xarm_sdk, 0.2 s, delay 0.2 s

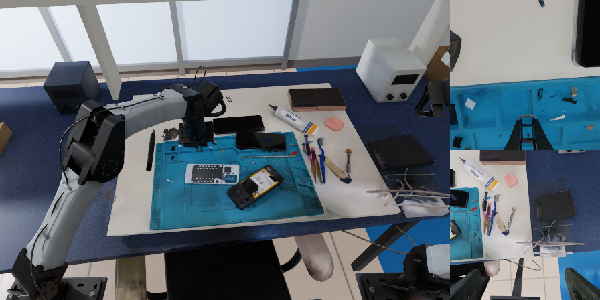R 275 -438 310, 45 2 -89, 2 -100 -2, 92. L 432 94 28, 26 -1 -96, 4 -100 3, 13. Camera -157 19 710, 64 -1 -77, -1 -100 0
right.set_servo_cartesian([274.7, -438.4, 310.2, -179.0, -26.9, 0.7])
right.set_gripper_position(850)
left.set_servo_cartesian([431.5, 94.1, 28.1, 178.4, -15.3, 2.9])
left.set_gripper_position(124)

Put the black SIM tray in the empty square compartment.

right.set_servo_cartesian([274.8, -438.4, 310.3, -179.0, -27.0, 0.7])
left.set_servo_cartesian([446.1, 98.2, 40.2, 177.4, -17.9, 5.0])
left.set_gripper_position(71)
